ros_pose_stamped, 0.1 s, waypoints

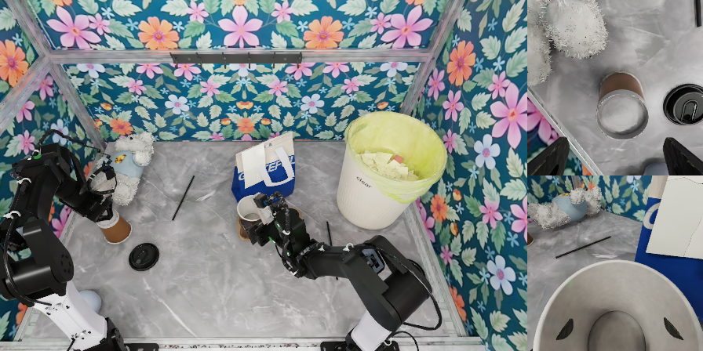R 354 -36 117, 71 62 -33, 65 -76 0, 76. L 362 419 140, 18 -8 -98, -49 -87 -2, 86. Camera -113 -57 895, 62 -1 -78, -1 -100 0
right_pose: {position: {x: 0.3536, y: -0.0361, z: 0.1166}, orientation: {x: -0.764, y: -0.286, z: -0.542, w: 0.201}}
right_gripper: {position: 0.0764}
left_pose: {position: {x: 0.3617, y: 0.4190, z: 0.1397}, orientation: {x: 0.962, y: -0.253, z: 0.097, w: 0.014}}
left_gripper: {position: 0.0858}

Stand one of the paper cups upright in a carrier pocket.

right_pose: {position: {x: 0.3540, y: -0.0360, z: 0.1159}, orientation: {x: -0.768, y: -0.276, z: -0.541, w: 0.204}}
right_gripper: {position: 0.0750}
left_pose: {position: {x: 0.3555, y: 0.4158, z: 0.1386}, orientation: {x: 0.963, y: -0.253, z: 0.085, w: 0.019}}
left_gripper: {position: 0.0845}
